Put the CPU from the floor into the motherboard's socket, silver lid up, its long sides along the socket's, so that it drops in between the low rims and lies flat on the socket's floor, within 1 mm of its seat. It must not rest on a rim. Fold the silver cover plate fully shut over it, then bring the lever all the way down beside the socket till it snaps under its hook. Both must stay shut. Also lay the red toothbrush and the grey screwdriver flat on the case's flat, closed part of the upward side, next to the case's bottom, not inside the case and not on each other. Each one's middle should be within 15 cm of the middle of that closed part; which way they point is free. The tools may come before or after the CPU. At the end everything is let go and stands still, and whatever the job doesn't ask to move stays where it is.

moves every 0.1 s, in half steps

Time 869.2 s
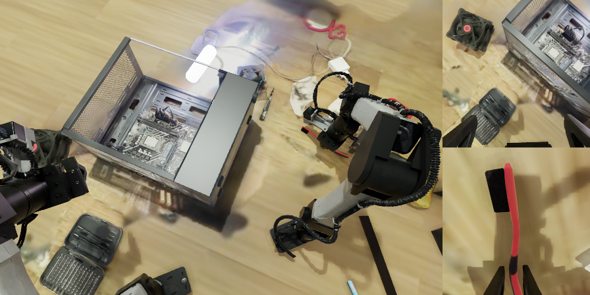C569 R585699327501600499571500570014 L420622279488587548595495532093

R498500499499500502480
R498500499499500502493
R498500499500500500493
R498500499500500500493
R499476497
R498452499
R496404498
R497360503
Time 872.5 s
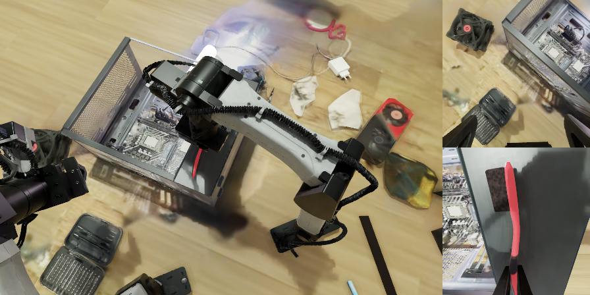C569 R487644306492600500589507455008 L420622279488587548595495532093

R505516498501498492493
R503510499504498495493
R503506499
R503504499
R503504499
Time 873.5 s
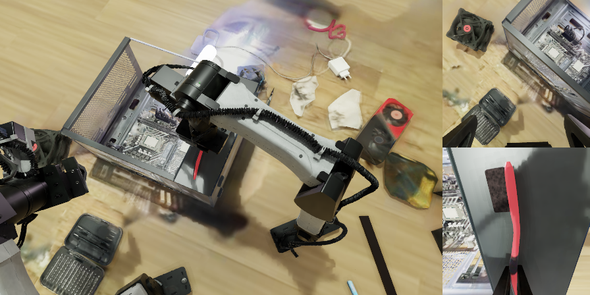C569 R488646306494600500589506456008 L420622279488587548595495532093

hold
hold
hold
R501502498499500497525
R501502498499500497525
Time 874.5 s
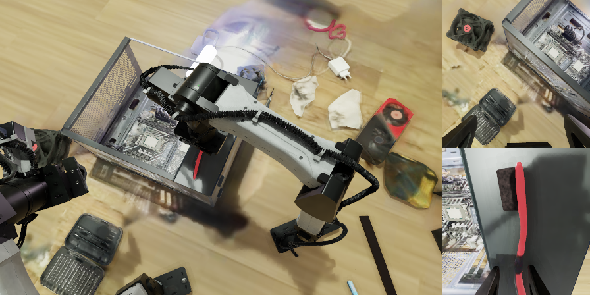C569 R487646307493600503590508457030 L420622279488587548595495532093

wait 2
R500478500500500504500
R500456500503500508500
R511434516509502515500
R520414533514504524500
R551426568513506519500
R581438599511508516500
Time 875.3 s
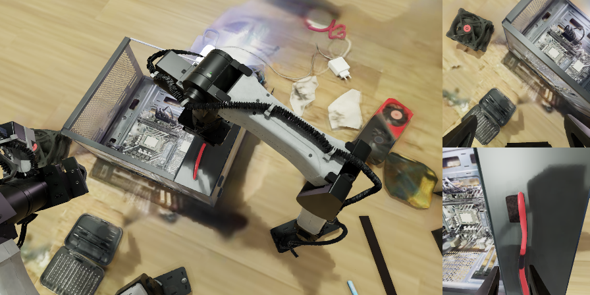C569 R490640314489599508587513453030 L420622279488587548595495532093

R595446616510508513505
R595454616510504511505
R587460610510500511505
R580472612509498510500
R576482614509496508500
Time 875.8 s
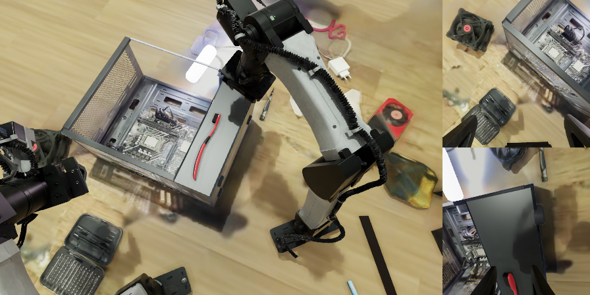C569 R510635337488598516580520444036 L420622279488587548595495532093

R575484618513496510500
R570490609511496509505
R565494605511498509505
R556516590507496505505
R551534577501492503500
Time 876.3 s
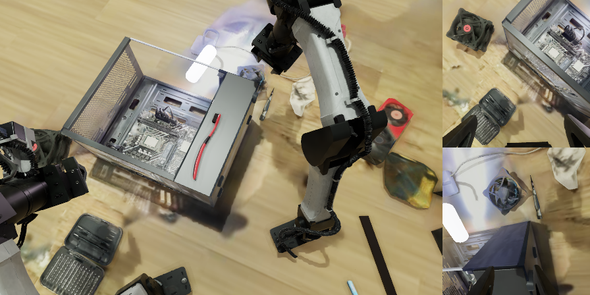C569 R529639360491598519577519439042 L420622279488587548595495532093

R542558558491482500500
R537572549486474498500
R529596533475468498500
R522612519469466497500
R520626504470464500506
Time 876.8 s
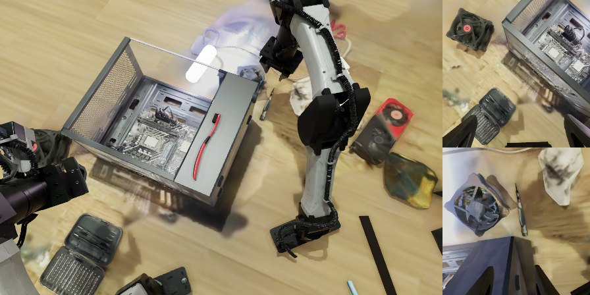C569 R537660366497600500584503446044 L420622279488587548595495532093

R520636494473466501506
R517614496485470504505
R512588516499476508500
R505546528509484510500
R502520531511490509500
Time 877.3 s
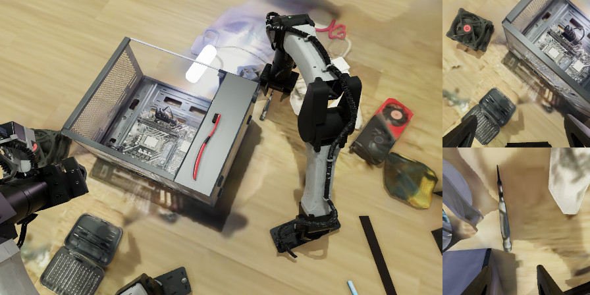C569 R540680361499599486591495459049 L420622279488587548595495532093

R499504528509494508500
R498498523508496508500
R499498517506498507500
R500498515506498507500
R498498514504498506500
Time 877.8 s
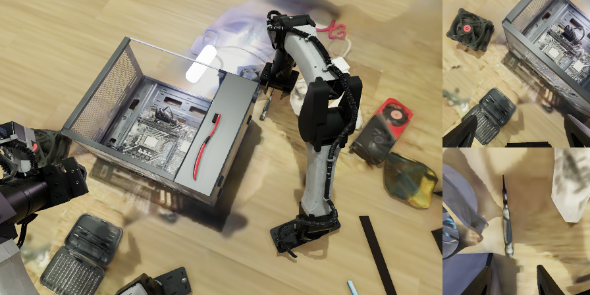C569 R541681363499599489592497461049 L420622279488587548595495532093

R496498509501500507500
R495496507
R493496506
R497494503
R498496499
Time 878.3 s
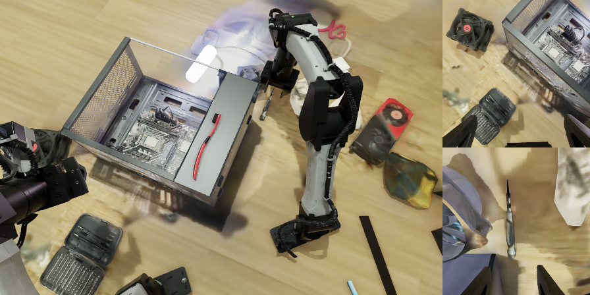C569 R540680365496599490592499461049 L420622279488587548595495532093

hold
hold
hold
R499512488508502508490
R498524479516502518490
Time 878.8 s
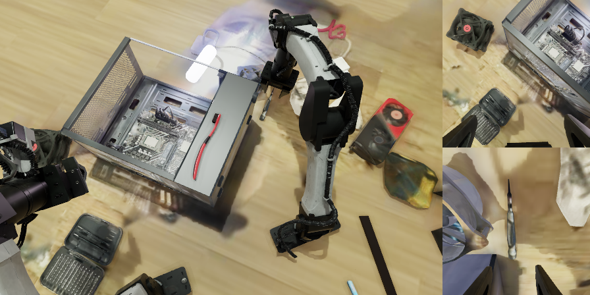C569 R540681365495599490592500461046 L420622279488587548595495532093

R496532474523504528484
R491510492536504533489
R482498521541502527494
R477500532536500518500
R477512533528498510500
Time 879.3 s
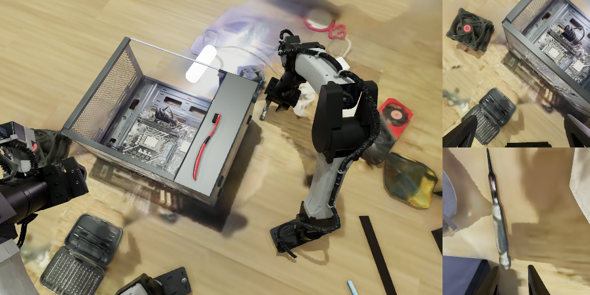C569 R541691358482598496589515458030 L420622279488587548595495532093

R479520523519498506500
R481524518515498505500
R483526514512498503500
R482530507508498501500
R481530503506498501500
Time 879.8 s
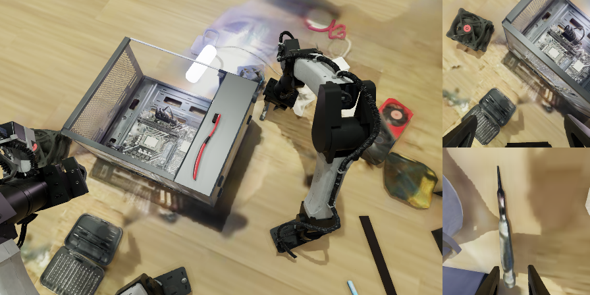C569 R540695361480598502589519459030 L420622279488587548595495532093

R482532501
R483532499
R486526498
R486520496
R489514495
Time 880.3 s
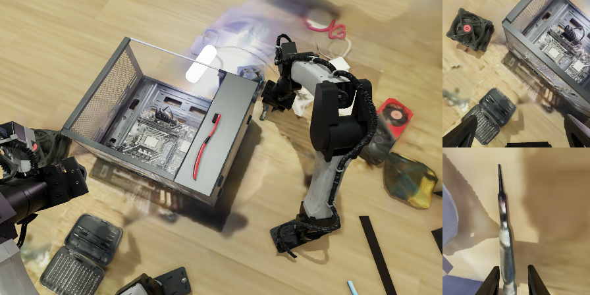C569 R539698361480598503590519460030 L420622279488587548595495532093

R489512495
R490512493
R491510496
R495506498
R495506496
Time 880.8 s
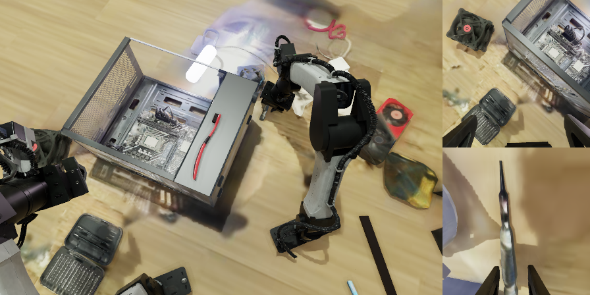C569 R538698361480598503589519460030 L420622279488587548595495532093

R495506496
R495506496
R495506496
R495506496
R495506496
R495506496
R495506496
R495506496
R495506496500500500491
R495506496500500500491
R495504496500500500495
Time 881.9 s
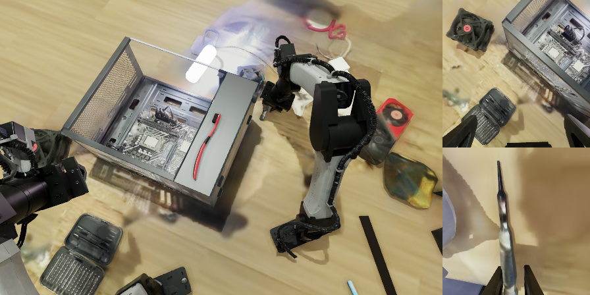C569 R538699361480598503589519459022 L420622279488587548595495532093

R493504495
R493504495
R493504495
R493504495499498502494
R495504496499498502494
R495504496
R495504496
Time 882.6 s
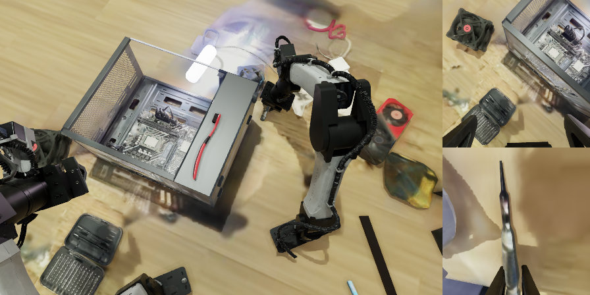C569 R538699361480598504589519459017 L420622279488587548595495532093

R495504496
R495504496
R495504496499498502482
R495502496499498502482
R495502496497498501488
R495502496497498501488
R495502496497498501488
R495502496
R495502496
R495502496
R497502497
R497502497
R497502497
R497502497
hold
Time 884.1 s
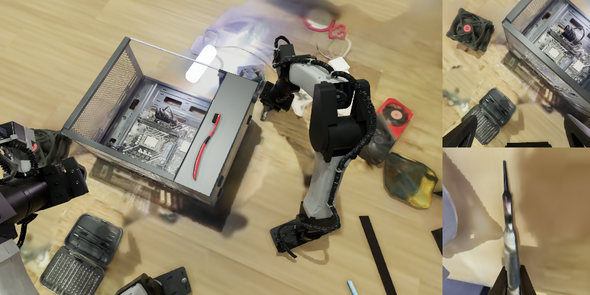C569 R538699361480598504589520459012 L420622279488587548595495532093

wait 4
R505486498
R508470497
R516428494
R525386493
R532344492
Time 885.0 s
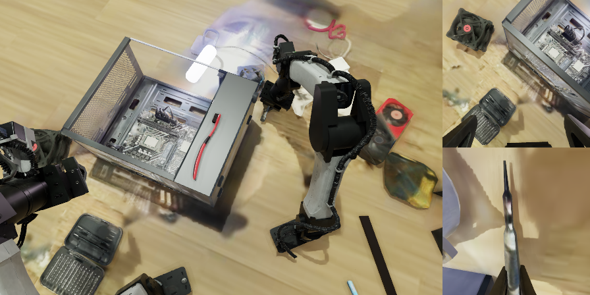C569 R537695359479598499590519460012 L420622279488587548595495532093

R534312491509502500490
R533292471511512500490
R528284451510520502490
R515292432507524503490
R505302424505530504490
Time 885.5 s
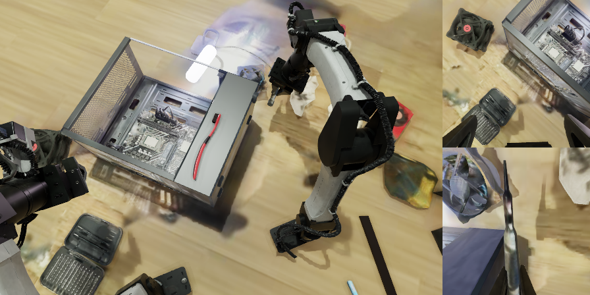C569 R539664357478597505587522456012 L420622279488587548595495532093

R484326417505526504490
R464344412503522503490
R430372406505506504490
R410390406505496504490
R394410408507490505490
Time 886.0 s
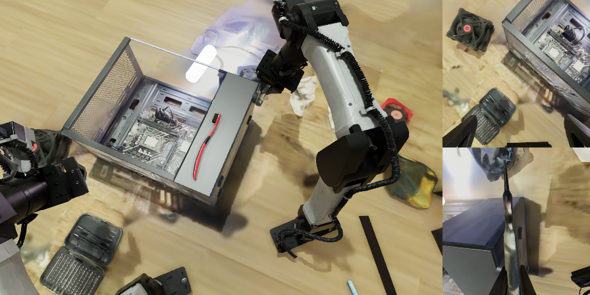C569 R524645343476597504586523455012 L420622279488587548595495532093

R387418413510490507490
R407438428508494501490
R434450442509498495490
R479474469506506485490
R507502488506510476490
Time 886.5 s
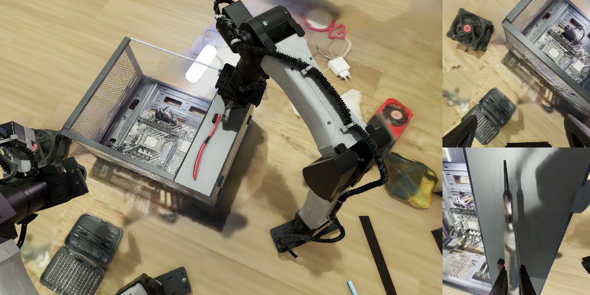C569 R503640330476597499591523466012 L420622279488587548595495532093

R527516503503512473490
R531516509503512477490
R533510506504510482490
R531506503502508486490
R530502502504508486490
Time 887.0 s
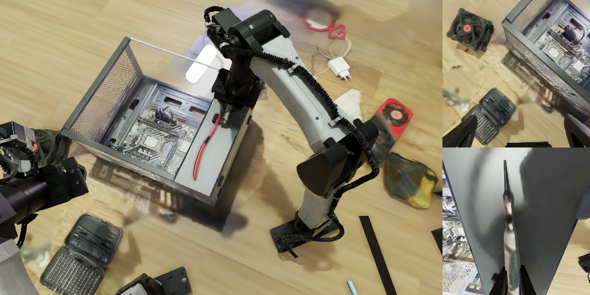C569 R503645331483598497592515464012 L420622279488587548595495532093

R528504501503508488490
R528504501505508489490
R528504501505508489490
R530500502505508489490
R530498502505508489490
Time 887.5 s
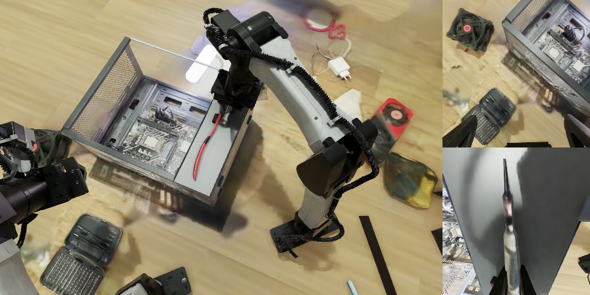C569 R503645331483599497592515464012 L420622279488587548595495532093

R530498502504508491490
R530498502504508491490
R530498502504506491490
R526498501502504490490
R524498500502502490490
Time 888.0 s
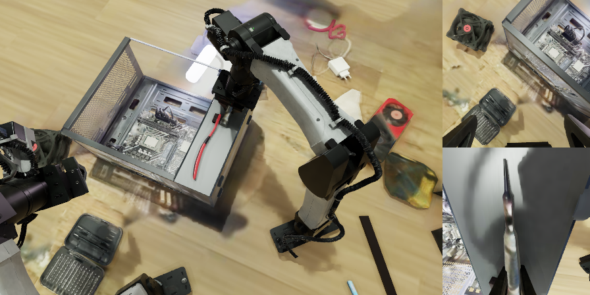C569 R504645331484599499591515462012 L420622279488587548595495532093

R521498498502502490490
R518498499501502492490
R514498498501500494490
R512498499
R512498499
R510498498
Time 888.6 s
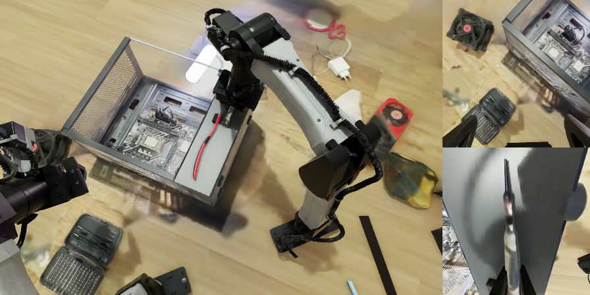C569 R505645331486599500591513461012 L420622279488587548595495532093

R510498498
R510498498
R508498497
R506498496
R504498495
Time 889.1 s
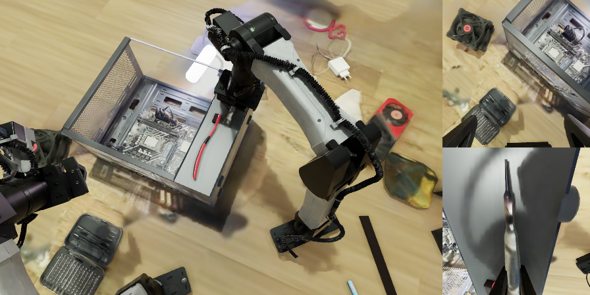C569 R505645331487599500591512461012 L420622279488587548595495532093

R503498497
R502498496
R502498496
R500498496
R500498496
R500498496
R500498496
R500498496
R500500496497500501514
R498498495497500501512
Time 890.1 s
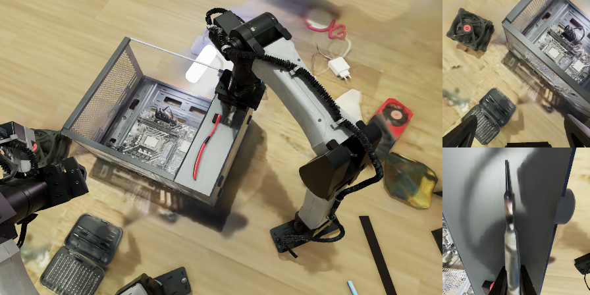C569 R507645331489599501592511462018 L420622279488587548595495532093

R498500495497500501510
R490498493
R487498494498500505500
R487498494498500505500
R489460495508500512512
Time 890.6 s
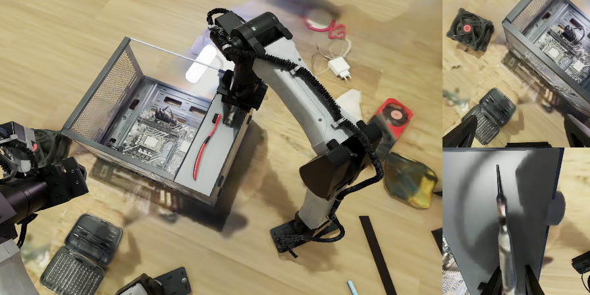C569 R508645331490600500592509461025 L420622279488587548595495532093

R491422496515500520512
R507398475523500523528
R528388447526500525522
R556396409524498524536
R572406387523498523524
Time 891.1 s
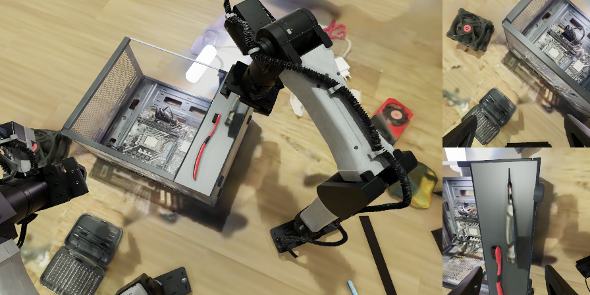C569 R512629325479596516590526464072 L420622279488587548595495532093

R552442418512498516513
R524472456506498511500
R499500487498498505500
R493512497495498502500
R492508499
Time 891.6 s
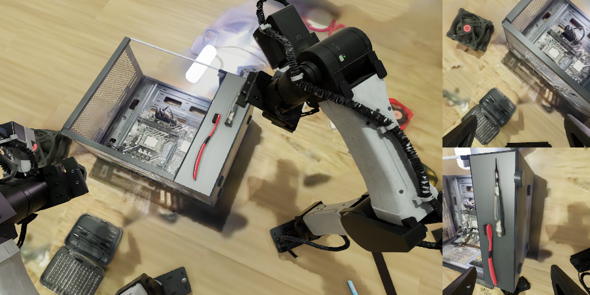C569 R518623317475594521588531465078 L420622279488587548595495532093

R492506499
R492504499
R493502501
R495500502
R496500505
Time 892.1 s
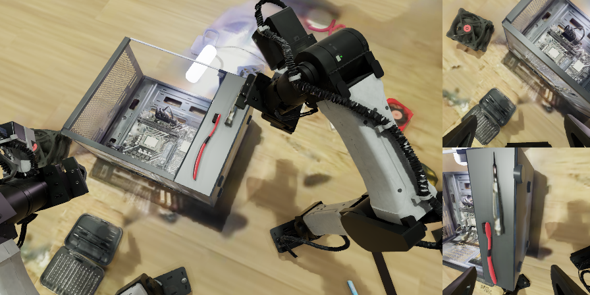C569 R517624316474595519588531465078 L420622279488587548595495532093

R496498505
R498496505
R498496505
R498496505
R498496505
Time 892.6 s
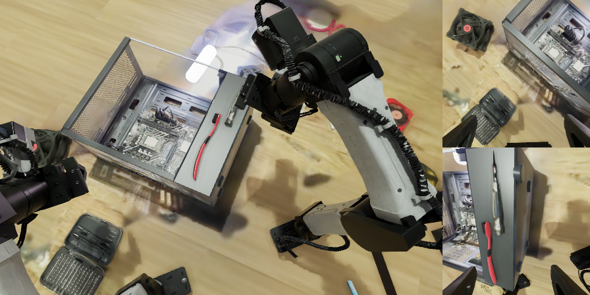C569 R517624316474595519588531465078 L420622279488587548595495532093

R498496505
R498496505
R498496505
R498496505
R498496505
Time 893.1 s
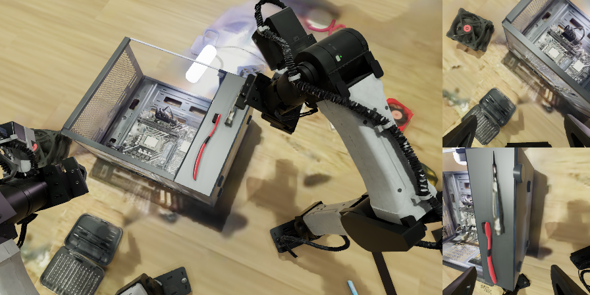C569 R517624316474595519588531465078 L420622279488587548595495532093

R498496505
R498496505
R498496505
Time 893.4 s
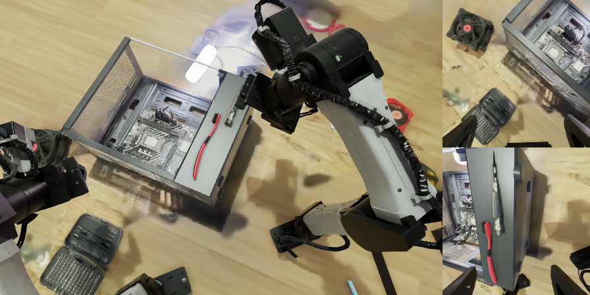C569 R517624316474595519588531465078 L420622279488587548595495532093

R498496505
R498496505
R498496505
done
